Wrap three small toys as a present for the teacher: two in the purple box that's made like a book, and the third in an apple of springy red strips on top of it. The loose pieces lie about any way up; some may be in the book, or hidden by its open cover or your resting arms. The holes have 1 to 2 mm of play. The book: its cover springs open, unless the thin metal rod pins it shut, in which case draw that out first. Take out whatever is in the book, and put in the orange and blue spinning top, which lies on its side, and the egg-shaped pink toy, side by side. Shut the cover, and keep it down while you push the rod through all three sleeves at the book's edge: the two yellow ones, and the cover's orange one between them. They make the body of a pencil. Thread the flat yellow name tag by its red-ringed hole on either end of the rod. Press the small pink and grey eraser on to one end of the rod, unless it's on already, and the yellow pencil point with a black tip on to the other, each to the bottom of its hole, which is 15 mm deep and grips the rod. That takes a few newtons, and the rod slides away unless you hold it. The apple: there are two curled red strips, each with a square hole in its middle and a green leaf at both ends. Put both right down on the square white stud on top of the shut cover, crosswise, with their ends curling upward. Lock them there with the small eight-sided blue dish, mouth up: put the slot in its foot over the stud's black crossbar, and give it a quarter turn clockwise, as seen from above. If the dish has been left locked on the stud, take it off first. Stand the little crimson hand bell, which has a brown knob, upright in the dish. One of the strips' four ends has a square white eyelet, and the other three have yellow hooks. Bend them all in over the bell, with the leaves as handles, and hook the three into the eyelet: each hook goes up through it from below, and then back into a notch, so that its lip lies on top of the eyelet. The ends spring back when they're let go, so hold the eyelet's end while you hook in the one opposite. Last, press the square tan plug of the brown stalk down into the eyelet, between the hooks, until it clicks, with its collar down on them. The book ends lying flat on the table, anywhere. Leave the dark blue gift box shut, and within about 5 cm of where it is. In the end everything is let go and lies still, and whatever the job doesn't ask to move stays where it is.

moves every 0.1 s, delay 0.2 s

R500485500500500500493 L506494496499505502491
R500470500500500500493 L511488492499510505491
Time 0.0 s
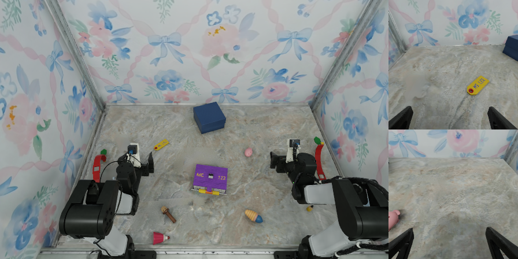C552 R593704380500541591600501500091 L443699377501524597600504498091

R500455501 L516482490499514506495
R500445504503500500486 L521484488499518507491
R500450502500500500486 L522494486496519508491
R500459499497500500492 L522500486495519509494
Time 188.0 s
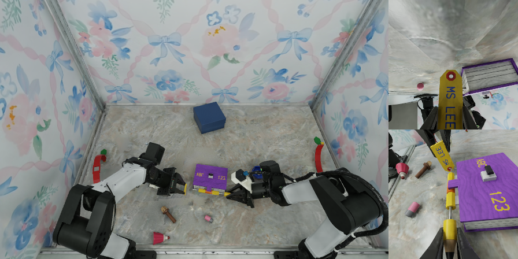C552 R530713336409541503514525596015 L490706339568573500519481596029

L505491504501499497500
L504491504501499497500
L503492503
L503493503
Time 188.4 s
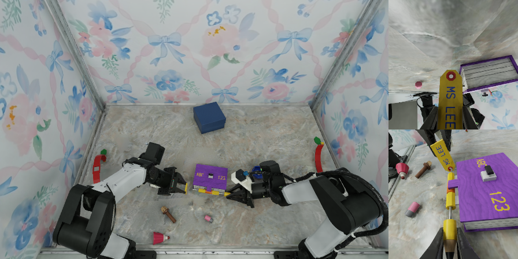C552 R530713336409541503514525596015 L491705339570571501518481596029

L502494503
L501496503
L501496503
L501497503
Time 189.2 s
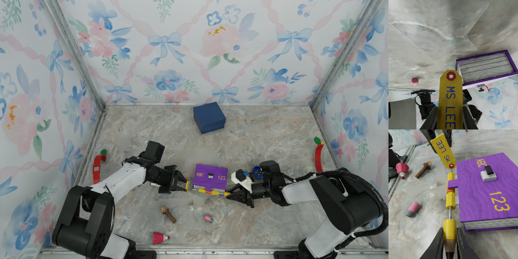C552 R530713336409541503514525596015 L492703340571570502518479596029

R502501500 L505500498
R504501500 L509500497500501500500
R503501499 L508500498
R504502499 L509500498
R505503498 L508500500
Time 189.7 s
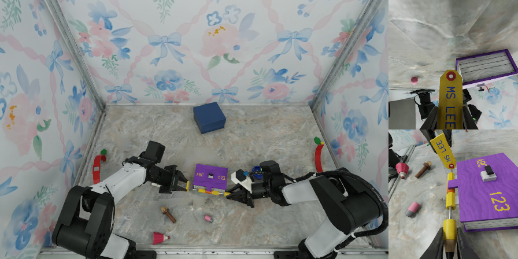C552 R530713336409541503514525596015 L493703340571570501518480596029

R505503498 L509500500
R504503497 L508500500
R503503496 L508500501
R503503495 L508500502
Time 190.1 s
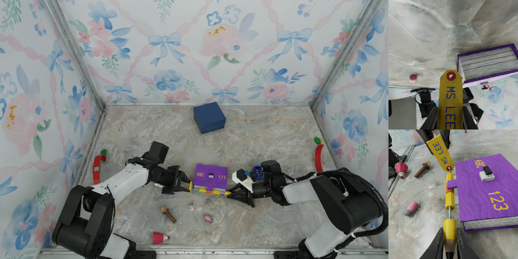C552 R530713337409541504514524596015 L496702339572569500518480596029

R503503495 L505501503
R502503495 L504500503
R501502495 L503500503
R501502495 L503500503
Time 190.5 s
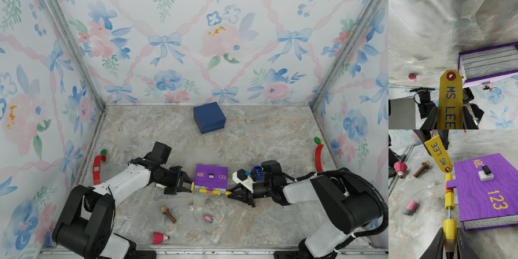C552 R531713337409541504515524596015 L497702339571570500518481597029

R501502495 L503500503
R501502495 L503500503
R500501496 L502500503
R500501497 L501500503
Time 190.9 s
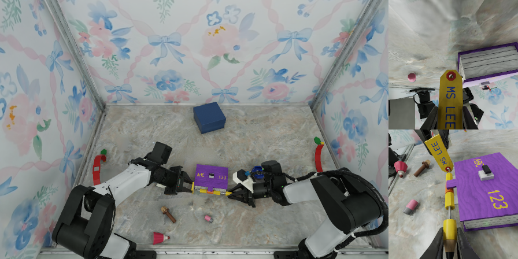C552 R531713336409541503515524596015 L497702339571570501518481597029

R500501498 L501500502
hold
L500500502
L500499502
L500499502
L500499502
L500500502
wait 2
L499500500503500500500
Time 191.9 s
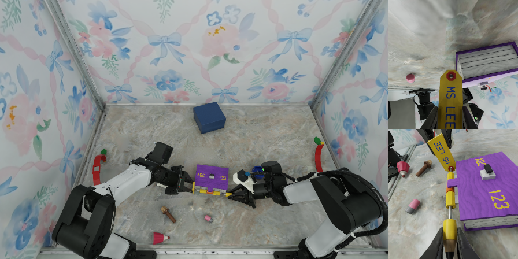C552 R531713336409541502514525596015 L498702339571570502518479596029

R500502501 L500501500506501499500
R500502501 L499501499508501499500
R500503501 L499502497510501499500
R500503501 L499503495510501499500
R500503501 L499503495510501499500
R500502501 L499503495510501498500
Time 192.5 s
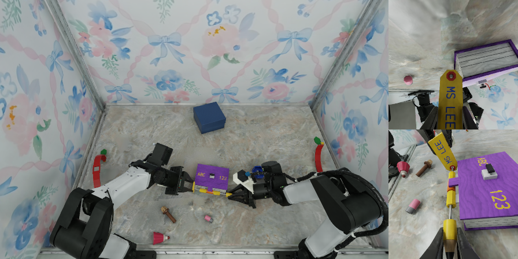C552 R531713336409541502514525596015 L498702339572569506518473595029

R500502501 L499503495510502498500
R500502501 L499503495510502498500
R500502501 L499503495510502499500
R501501502 L499503496508502499500
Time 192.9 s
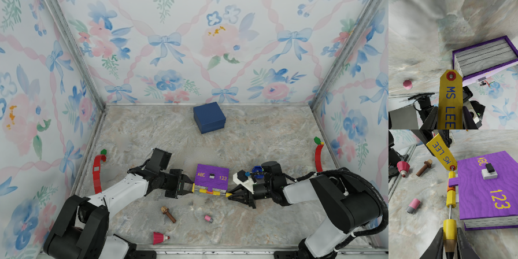C552 R531714335409540502513525596015 L498703338573568512518465592029

R501501502 L499503497506502500500
R501501502 L500502497504501500500
L500502497503501500500
L499502497503501500500
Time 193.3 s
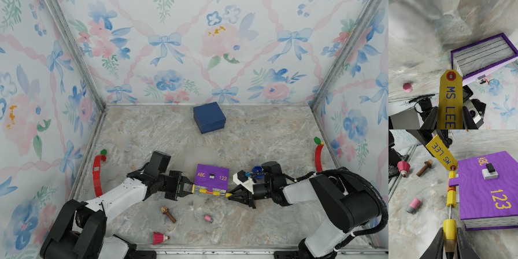C552 R531714335408540502513525596015 L498703338573567514518461590029

L499502498
L499502498
L499502498
L499502498
